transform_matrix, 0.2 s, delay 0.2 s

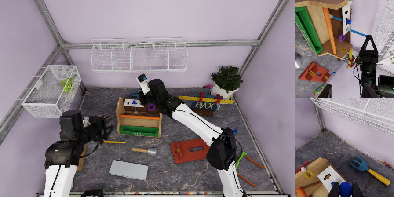R 490 114 264, 71 58 -40, 64 -77 0, 16. L 273 229 306, 70 -49 -52, 56 -6 82, 39. Camera -60 60 872, 64 1 -77, 0 -100 -2
right matrix: 0.312 0.637 0.705 0.490 0.253 -0.771 0.584 0.114 0.916 -0.003 -0.402 0.264; gripper: 0.016
left matrix: 0.441 0.563 0.699 0.273 0.867 -0.065 -0.495 0.229 -0.234 0.824 -0.517 0.306; gripper: 0.039

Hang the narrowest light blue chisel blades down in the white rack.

right matrix: 0.310 0.637 0.706 0.491 0.257 -0.771 0.583 0.115 0.916 0.001 -0.402 0.240; gripper: 0.000
left matrix: 0.441 0.563 0.698 0.273 0.867 -0.065 -0.495 0.229 -0.233 0.824 -0.517 0.306; gripper: 0.040
